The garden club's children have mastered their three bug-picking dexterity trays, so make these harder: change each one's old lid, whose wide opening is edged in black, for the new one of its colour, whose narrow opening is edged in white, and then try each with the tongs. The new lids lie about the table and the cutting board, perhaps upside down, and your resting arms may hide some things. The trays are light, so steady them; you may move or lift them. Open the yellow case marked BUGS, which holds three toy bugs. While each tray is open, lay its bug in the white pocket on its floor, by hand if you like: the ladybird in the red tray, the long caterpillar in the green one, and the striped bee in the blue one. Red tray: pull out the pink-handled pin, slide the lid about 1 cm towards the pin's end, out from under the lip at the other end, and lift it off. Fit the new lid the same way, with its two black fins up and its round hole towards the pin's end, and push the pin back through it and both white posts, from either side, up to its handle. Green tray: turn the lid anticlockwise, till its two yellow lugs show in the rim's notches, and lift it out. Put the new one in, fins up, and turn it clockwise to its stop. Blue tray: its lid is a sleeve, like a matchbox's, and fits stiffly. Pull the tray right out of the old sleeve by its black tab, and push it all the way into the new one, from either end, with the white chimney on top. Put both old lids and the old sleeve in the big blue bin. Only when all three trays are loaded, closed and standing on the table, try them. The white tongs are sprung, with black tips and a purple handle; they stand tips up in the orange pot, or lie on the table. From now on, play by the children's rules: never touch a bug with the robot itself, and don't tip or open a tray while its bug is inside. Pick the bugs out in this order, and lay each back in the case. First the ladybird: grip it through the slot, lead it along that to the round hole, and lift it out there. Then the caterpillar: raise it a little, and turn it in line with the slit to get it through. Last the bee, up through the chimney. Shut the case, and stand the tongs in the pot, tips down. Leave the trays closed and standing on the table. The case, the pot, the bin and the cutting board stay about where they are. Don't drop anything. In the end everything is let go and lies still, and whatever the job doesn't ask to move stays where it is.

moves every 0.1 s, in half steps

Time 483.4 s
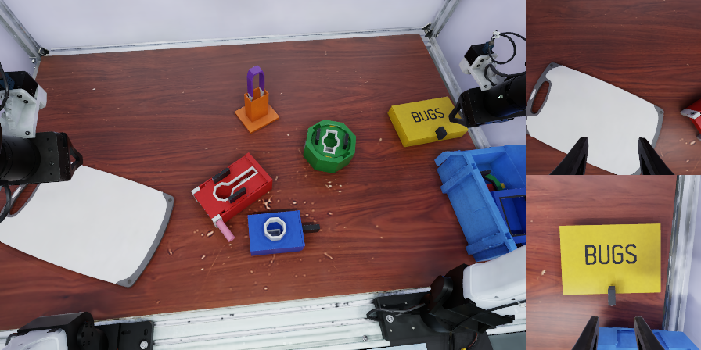C564 R604630348493592539598499520031 L420609308497588547600499510047

R493494511506496505500
R496502504
R498504502
R500504500
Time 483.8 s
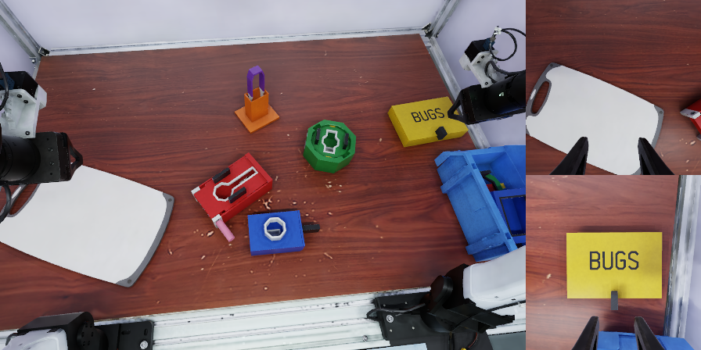C564 R603629349491591541598500521031 L420609308497588547600499510047

R502504498
R502504498
R500504498
R500504498
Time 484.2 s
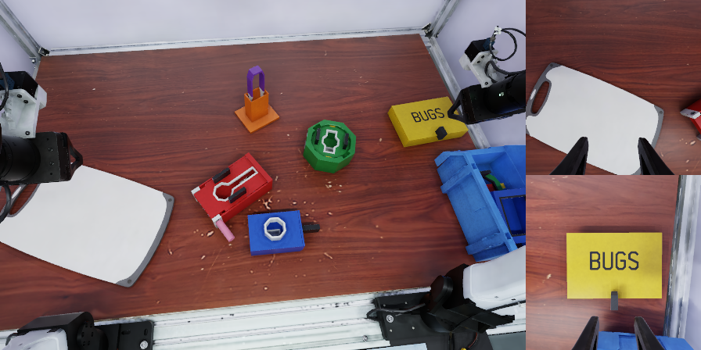C564 R603629349491591541598500521031 L420609308497588547600499510047

R500504498
R500504498
R500504498
R502504498
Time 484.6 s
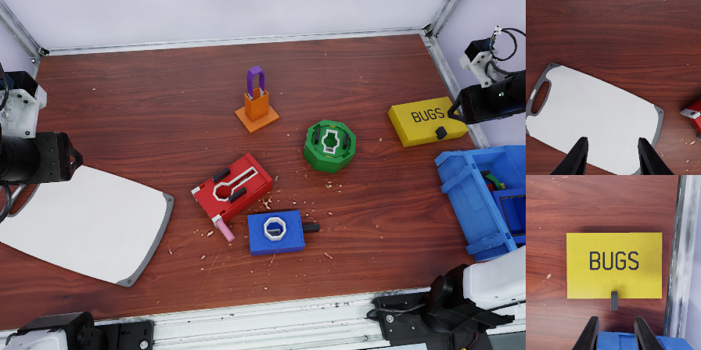C564 R603629349491591541598500521031 L420609308497588547600499510047

R500504498
R500504498
R500504498
R502504498
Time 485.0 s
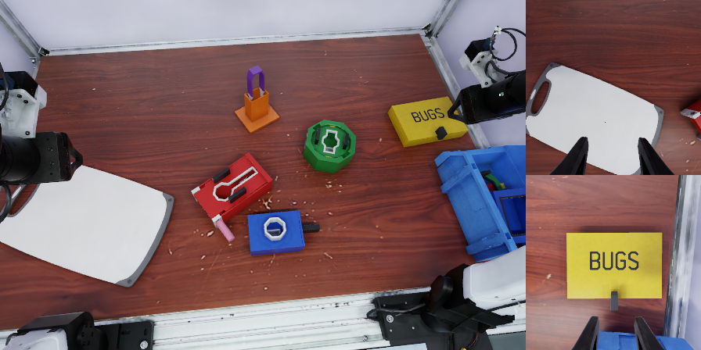C564 R603629349491591541598500521031 L420609308497588547600499510047

R500504498
R500504498
R500504498
R500504498
done
